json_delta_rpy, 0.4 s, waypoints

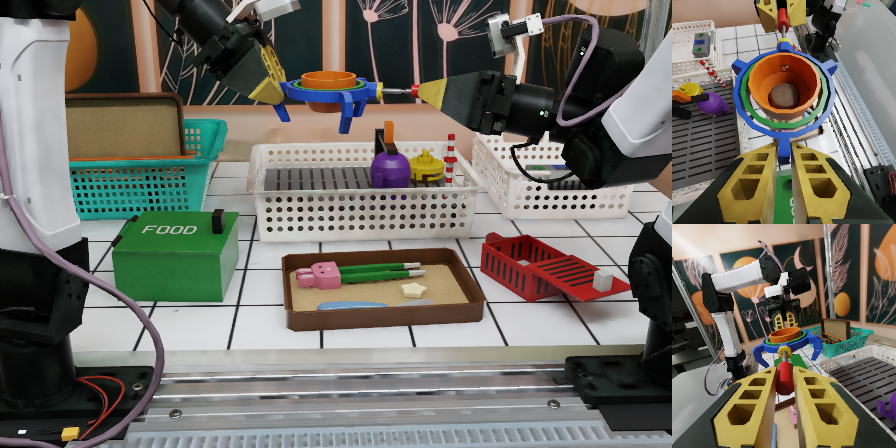R 220 -88 247, 22 96 16, 96 -19 -21, 14. L 259 87 239, -18 -69 -71, -97 23 2, 9. Camera -572 51 403, 93 -4 -37, -4 -100 0

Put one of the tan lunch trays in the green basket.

{"right": {"position": {"x": -1.2, "y": 1.2, "z": 2.8}, "rotation": {"roll": 0.5, "pitch": -0.6, "yaw": 0.6}, "grip": 0.00}, "left": {"position": {"x": -1.5, "y": -3.4, "z": 2.0}, "rotation": {"roll": 0.0, "pitch": -0.5, "yaw": -0.7}, "grip": 0.00}}
